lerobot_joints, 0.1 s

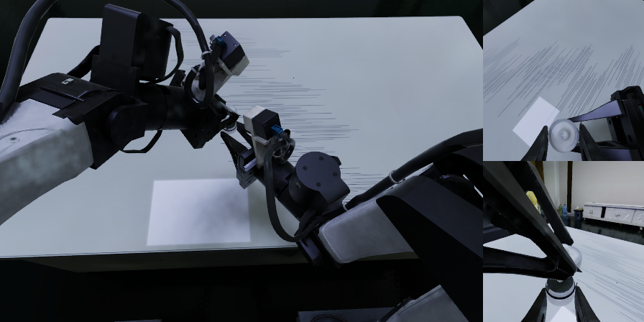R joints 29 103 20 82 -9 0, 344 -6 143, 78 62 -2, 62 -78 -1, 26. L joints -23 86 63 -21 25 23, 355 3 192, 44 -64 -63, -83 -56 -2, 30. Camera 64 0 561, 47 -4 -88, -5 -100 3
{"right_j1.pos": 29.4, "right_j2.pos": 103.1, "right_j3.pos": 19.8, "right_j4.pos": 81.7, "right_j5.pos": -8.9, "right_j6.pos": 0.1, "right_grip.pos": 28, "left_j1.pos": -23.1, "left_j2.pos": 86.5, "left_j3.pos": 62.7, "left_j4.pos": -20.7, "left_j5.pos": 24.8, "left_j6.pos": 22.9, "left_grip.pos": 33}

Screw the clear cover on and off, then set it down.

{"right_j1.pos": 29.4, "right_j2.pos": 103.1, "right_j3.pos": 19.8, "right_j4.pos": 81.7, "right_j5.pos": -8.9, "right_j6.pos": 0.1, "right_grip.pos": 0, "left_j1.pos": -23.4, "left_j2.pos": 87.2, "left_j3.pos": 59.5, "left_j4.pos": -18.6, "left_j5.pos": 24.6, "left_j6.pos": 22.7, "left_grip.pos": 28}
